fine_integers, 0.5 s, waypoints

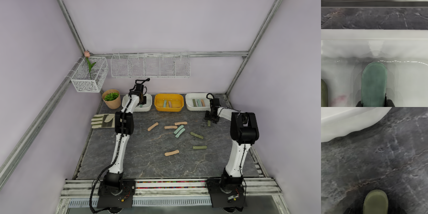R 468 -338 14, 40 -15 -91, -33 -94 1, 45. L 635 218 31, 52 0 -85, 0 -100 0, 23. Camera -124 70 875, 64 -1 -77, -2 -100 1
46766,-33810,1448,29505,-4951,6493,4492,63507,21826,3086,30220,-56,8562,2287

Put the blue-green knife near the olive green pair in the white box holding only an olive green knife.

46839,-33801,1307,29589,-4934,6551,4558,63080,21802,2552,30311,-55,8205,0
